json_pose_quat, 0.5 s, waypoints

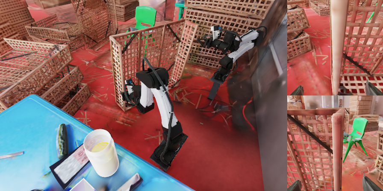R 214 -321 285, 99 -16 4, -16 -99 0, 74. L 446 260 55, 93 -31 -20, -31 -95 1, 75. Camera -121 790 738, 45 -57 -69, -78 -62 0
{"right": {"position": [0.214, -0.321, 0.285], "rotation": [0.060, 0.692, -0.056, 0.717], "gripper": 0.074}, "left": {"position": [0.446, 0.260, 0.055], "rotation": [0.106, 0.766, -0.119, 0.623], "gripper": 0.075}}

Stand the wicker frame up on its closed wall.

{"done": true}
